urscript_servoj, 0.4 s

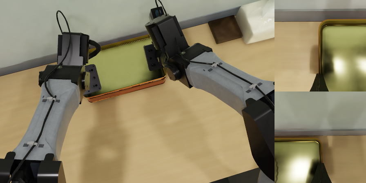R joints 16 112 71 -14 9 13, 469 -122 58, 58 0 -81, 0 -100 0, 2. L joints -19 115 82 -38 -6 -17, 431 105 56, 34 0 -94, 0 -100 0, 2. Camera 111 41 838, 31 -9 -95, -28 -96 0
servoj([0.2805, 1.9607, 1.2430, -0.2514, 0.1647, 0.2325]) # right
rq_move(250) # right
servoj([-0.3256, 2.0097, 1.4378, -0.6715, -0.1127, -0.3039]) # left
rq_move(249) # left

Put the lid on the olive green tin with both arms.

servoj([0.2796, 1.9616, 1.2845, -0.2537, 0.1636, 0.2301]) # right
rq_move(190) # right
servoj([-0.3281, 2.0131, 1.4414, -0.6864, -0.1154, -0.3057]) # left
rq_move(190) # left
